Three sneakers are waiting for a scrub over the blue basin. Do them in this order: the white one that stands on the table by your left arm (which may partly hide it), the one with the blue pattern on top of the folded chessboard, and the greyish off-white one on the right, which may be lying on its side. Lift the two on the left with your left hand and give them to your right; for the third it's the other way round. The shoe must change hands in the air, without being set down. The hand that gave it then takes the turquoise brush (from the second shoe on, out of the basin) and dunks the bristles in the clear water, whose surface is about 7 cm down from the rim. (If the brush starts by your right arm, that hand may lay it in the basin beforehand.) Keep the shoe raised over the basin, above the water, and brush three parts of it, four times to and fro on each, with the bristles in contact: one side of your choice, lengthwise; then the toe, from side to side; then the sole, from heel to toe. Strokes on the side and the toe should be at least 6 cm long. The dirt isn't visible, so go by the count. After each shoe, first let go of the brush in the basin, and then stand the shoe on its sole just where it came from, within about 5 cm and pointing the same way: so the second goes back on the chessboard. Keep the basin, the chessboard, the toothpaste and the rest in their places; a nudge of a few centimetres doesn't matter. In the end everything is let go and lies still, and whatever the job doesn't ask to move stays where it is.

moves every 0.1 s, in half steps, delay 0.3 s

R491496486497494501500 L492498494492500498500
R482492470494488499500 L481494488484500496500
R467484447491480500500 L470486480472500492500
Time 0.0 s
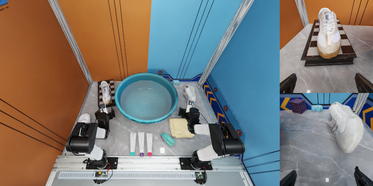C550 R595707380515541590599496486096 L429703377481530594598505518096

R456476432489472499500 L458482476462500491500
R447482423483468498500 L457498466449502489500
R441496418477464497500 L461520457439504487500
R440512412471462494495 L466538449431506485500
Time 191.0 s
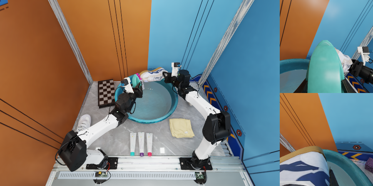C550 R544644418456513589586533538012 L499626383537484591582459460044

R489508494500494496490 L494492508505498498490
R495508497 L489542494506496497490
R498508499 L488562489505496498490
R502504501497500505490 L489578486
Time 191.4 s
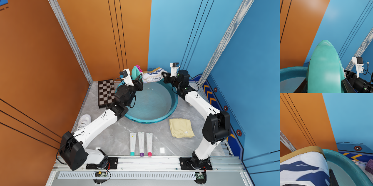C550 R541644417453514587586528542012 L499614384537481591581459459044

R505494503496502512490 L489586487
R509492505498504512490 L491586491495496504490
R509492505498506512490 L492604494487496511490
R508492506499506511490 L497614494481498515490
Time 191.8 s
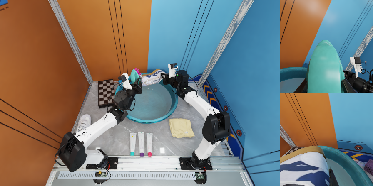C550 R540646416451516586586524545012 L497621380536474589579458456044

R510492507501506507490 L497604494481498515490
R510494507503504504490 L510562516481500515490
R509496505 L520520540481500515490
R507498504 L524490549481500515490
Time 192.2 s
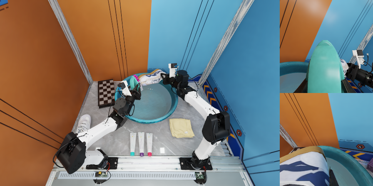C550 R540645416451516586585529544012 L496632378536477590580458457044

R505506503 L526474550484502514490
R495514497498498490490 L516464540485502512490
R486520493498496486490 L507452531488502510490
R480520490498492486490 L506436528495502506490
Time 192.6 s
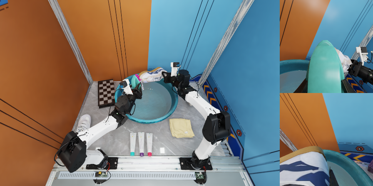C550 R543642418454511588585534540012 L499628382537482591581459459044

R479520489498490486490 L506430528499500502490
R487518491497494489490 L502462519
R492516494497494494490 L498490508498500504490
R496512495 L493508501
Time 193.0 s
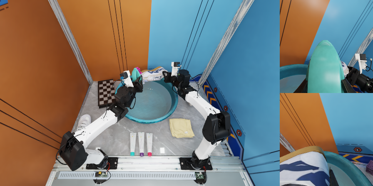C550 R542643418454511588586532540012 L499615385537483591582459460044

R506502501 L489510494
R511494506499504506490 L487508491499500502490
R518492509499510506490 L484508487
R525492513499514506490 L484508487
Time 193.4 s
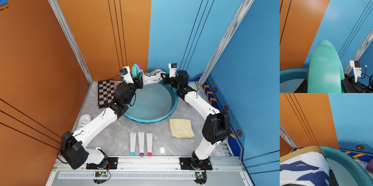C550 R539646416449516585585527546012 L499612385537482591581459459044

R525492513500514504490 L486506493
R522492514500512504490 L490508497
R515492510501508503490 L493512501
R512492506502506501490 L494516503
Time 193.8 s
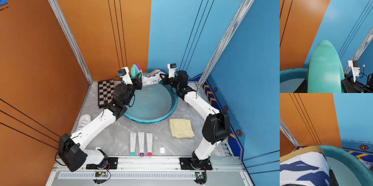C550 R538646416449516584584528546012 L497611382537481591581459459044

R509492505 L495516504
R507492504 L495516504
R504492502 L494514503
R500492500 L495510502
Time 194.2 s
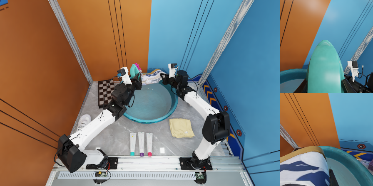C550 R539646416451516586585529543012 L497611382537481591581459458044

R497492501 L497504501
R497492501
R497492501
R497492501
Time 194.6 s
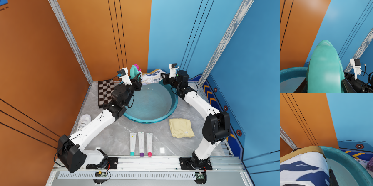C550 R540646417452516586586529542012 L497613383537483591582459460044

R497492501
R497492501
R498494499
hold
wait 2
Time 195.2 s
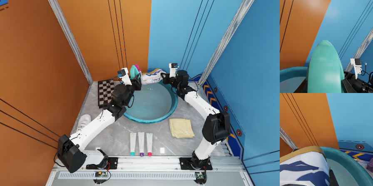C550 R540645417452515586586529542012 L497613383537483591582459460044

L492494489
R497500501502498501490 L486492479
R491500500508488502490 L475494465495506497490
R484500501514478503490 L471502456489512494490
R472502501520466506490 L473518457481522493490
R465514502521458507490 L479534462476528490490
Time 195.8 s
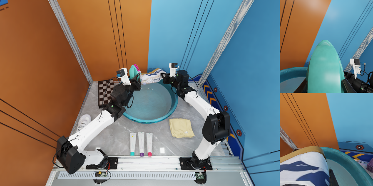C550 R540644417451514586585529543012 L495611380537482591581459459044

R456526502520452506490 L490550468470534489490
R451532499520448506490 L500562473467538490490
R446522495520448508490 L508566472465542489490
R444508491521448511490 L510566472463544488490
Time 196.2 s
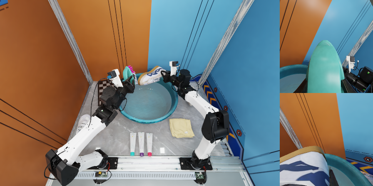C550 R536639418437499578575525561012 L487609372544484588575452454044

R442490490522448514490 L511564470464546486490
R443478488523448516490 L512562468465546484490
R438480488520450517490 L515562467465548484490
R435490491517450520490 L518562464464548483490
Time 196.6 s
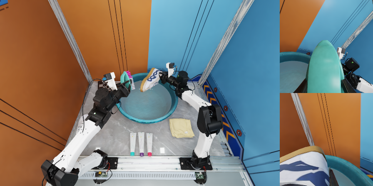C550 R528641418420488559556519580012 L485616368558493581563441450044

R427500494510454521490 L525562465464550482490
R423510496505460521490 L527560465466548483490
R435518496494472515490 L525544473474538484490
R443520502488482514490 L532532481481530488490
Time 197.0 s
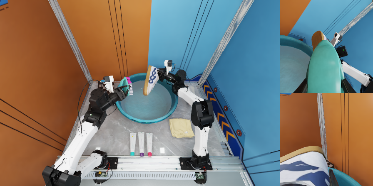C550 R520633418410470533533504594012 L485624364573500569548429449044

R455520513484490514490 L538524488488524489490
R460520524481496515490 L538526497491520491490
R472534533473500509490 L537526503492512494490
R481544542468504506490 L535518507496508495490
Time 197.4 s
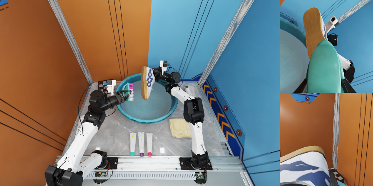C550 R510630413409461515518495598012 L488630359582502557536420452044

R488544545465506502490 L530510507
R491544547465508502490 L523510512
R492546550465508502490 L521512516
R490546549465508502490 L520516517
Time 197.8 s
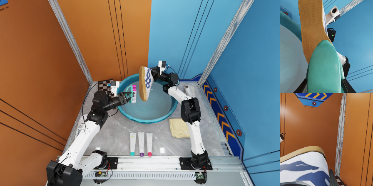C550 R507629411410458510514491599012 L493632358586502551531418452044

R490546549465508502490 L516516517
R493538544470508500490 L511514517
R494526533475508501490 L507512517
R498514521485506499490 L507510517
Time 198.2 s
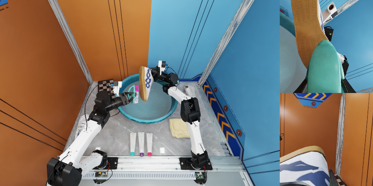C550 R507631413410458512515496599012 L496633358587502550530418451044

R499508511491504500490 L506510514
R499504502 L506510514
R500500496 L504510513
R500494491 L504510513
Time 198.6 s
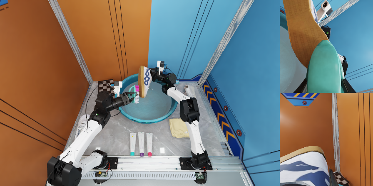C550 R506635418411459520519507598012 L496633358586502550530418451044

R500490491505498498490 L503510511
R501490489505498498490 L503506506
R501488489505498498490
R501488489505498498490
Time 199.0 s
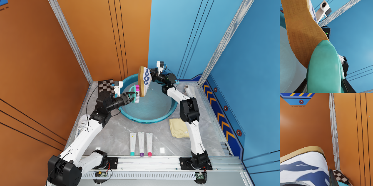C550 R506636419411460522519510598012 L496634360586502551531418452044

R501488489507498499490
R500488491507498499490
R500488491504498500490
R500488491
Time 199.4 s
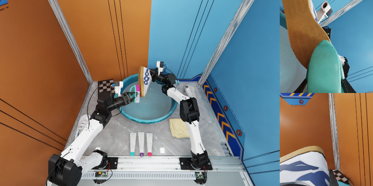C550 R506637419411460522519510598012 L497634360585502552531418452044

R502488492
R502488492
R501488494
R501488494
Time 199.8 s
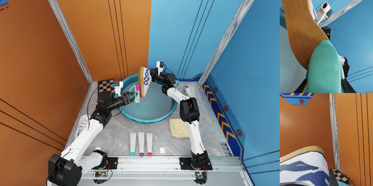C550 R506637418411460521519509598012 L497634360585502552531418452044

R502490496
R502490496
R501492498
R500496500
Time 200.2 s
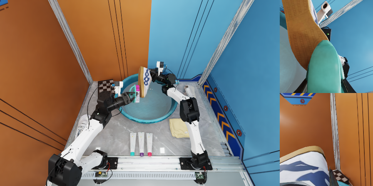C550 R506636418411460520519508598012 L497634360585502552531418452044

hold
hold
hold
L522516509499502497490
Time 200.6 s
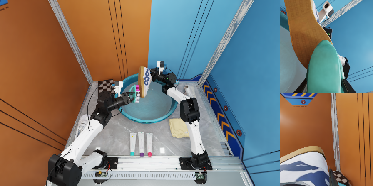C550 R506635417411459520519507598012 L497634360585502552531418452044

L544530519501504494490
L535526545498510495490
L512508572497514496490
R486500493 L498502578493516501490
R474500484 L493496584493514501490
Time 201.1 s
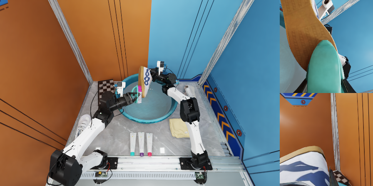C550 R508635419411460521520507598012 L501637362587500549528418450044

R477498484502494501490 L494486573496512500490
R481498485503494499490 L500500500500500500490
R484498487 L500500500
R484500487504496500490 L500506482
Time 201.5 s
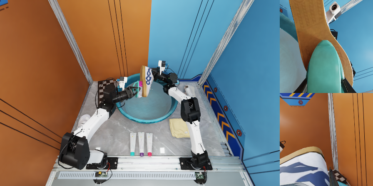C550 R508635419411460522521509597013 L500639374589502546526416453044

R492498494 L502500492
L505500496
L505500496
L492498494
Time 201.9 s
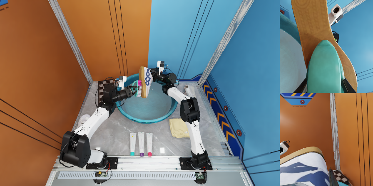C550 R507635418411460521519508598013 L500639375588502547527416453044

L481496493
L481496493
L478496491
R503504506 L475494492
R507506508 L475494492
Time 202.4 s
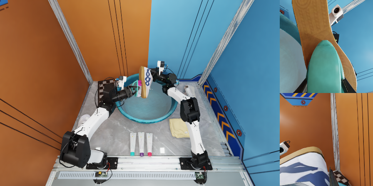C550 R506635417411459519518507598013 L499639375588501547526416452044

R511506513 L474494489
R516508517 L475492487
R517508515 L476488485
R511510513 L478488486
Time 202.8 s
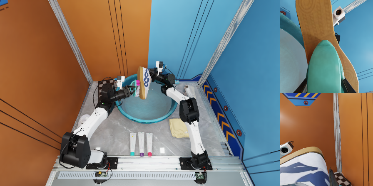C550 R503634415411458517517505598013 L496639375588502547527416453044

R511510513 L481490488
R510510512 L486492488
R504510509 L490492488
R500510504 L492492489
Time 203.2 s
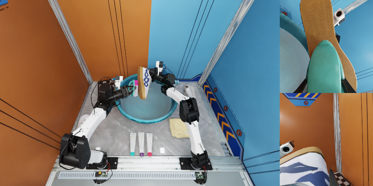C550 R504634416411458518517505598013 L494638375588502547526416453044

R496508503 L492492489
R496508500 L492492489
R496506500 L491492491
R497506501 L494496495
